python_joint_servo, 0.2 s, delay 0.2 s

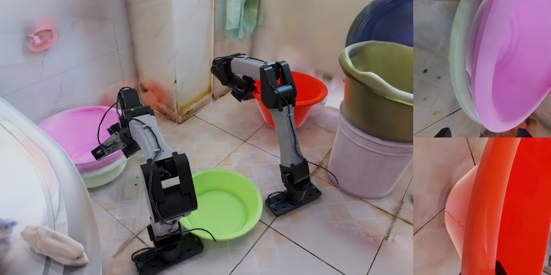R joints 4 119 106 -72 52 1, 423 -332 175, 9 -78 -62, -3 -62 78, 19. L joints -4 64 60 -48 -14 -109, 304 256 218, 61 21 -76, 72 26 65, 58. Camera -491 362 875, 68 -35 -64, -45 -89 0
right.servo_j([0.071, 2.083, 1.853, -1.262, 0.910, 0.019])
right.gripper.move(0.019)
left.servo_j([-0.068, 1.116, 1.056, -0.837, -0.242, -1.902])
left.gripper.move(0.058)

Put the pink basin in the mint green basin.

right.servo_j([0.068, 2.080, 1.856, -1.261, 0.909, 0.013])
right.gripper.move(0.000)
left.servo_j([-0.091, 0.880, 0.846, -0.897, -0.285, -1.928])
